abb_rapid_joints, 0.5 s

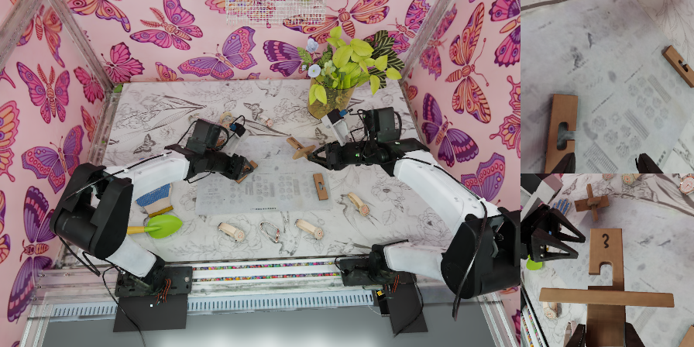R joints 10 71 47 -29 -44 -2, 279 -140 172, 32 76 -57, 57 -63 -53, 27. L joints -29 91 50 -11 27 -3, 303 51 88, 25 -67 -70, -64 -66 40, 45. Camera -130 30 825, 48 -3 -88, -4 -100 1
T_ROB_R: MoveAbsJ [9.7,70.5,47.3,-28.7,-43.6,-2.4], vmax, fine, tool0;
T_ROB_R: g_MoveTo 27.3;
T_ROB_L: MoveAbsJ [-28.7,91.3,50.1,-10.8,27.2,-2.8], vmax, fine, tool0;
T_ROB_L: g_MoveTo 45.1;

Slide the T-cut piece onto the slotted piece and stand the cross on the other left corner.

T_ROB_R: MoveAbsJ [6.8,63.8,36.1,-14.2,-53.8,25.8], vmax, fine, tool0;
T_ROB_R: g_MoveTo 15.3;
T_ROB_L: MoveAbsJ [-33.9,89.0,42.3,-4.9,6.0,8.7], vmax, fine, tool0;
T_ROB_L: g_MoveTo 45.7;
